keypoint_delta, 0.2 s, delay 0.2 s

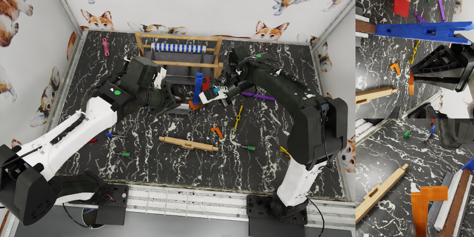R 85 650 335, -78 58 -23, -43 -23 87, 11. L 12 598 322, 74 63 24, 63 -77 10, 26. Camera 801, 1 92 40, 100 -1 0

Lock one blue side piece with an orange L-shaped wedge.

R500500500495497510505503490 L500503499501500498494506495
